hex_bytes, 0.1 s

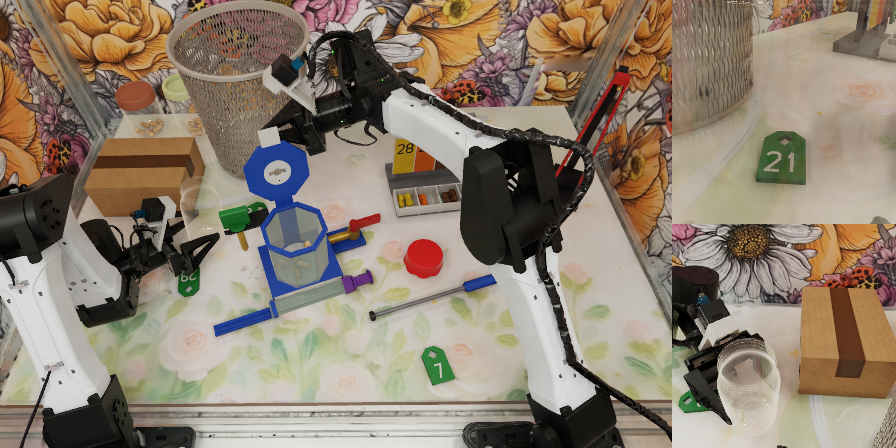R -126 493 560, -95 30 -8, -8 1 100, 0. L -276 672 504, 75 11 65, 66 2 -75, 75. Camera 721, -3 80 60, 100 3 0

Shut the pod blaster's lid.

81C7627C38097EE809FFF8067F77EB8008008001F3
